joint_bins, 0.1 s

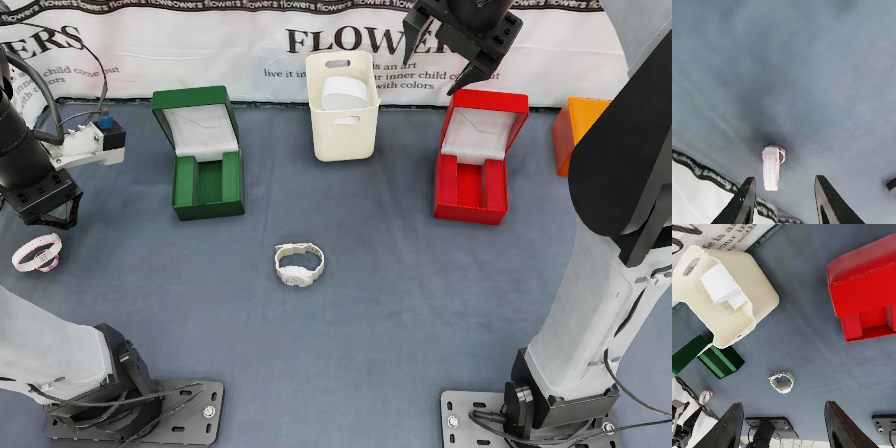R joints 12 107 113 -88 -16 41, 349 -106 224, 7 29 -96, -45 -85 -29, 59. L joints 27 86 62 -65 -4 71, 221 356 98, -1 8 -100, -70 -72 -5, 43. Camera -84 -15 607, 50 3 -86, 4 -100 -1

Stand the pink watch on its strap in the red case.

128 128 128 128 128 128 165 131 133 131 127 124 130 121
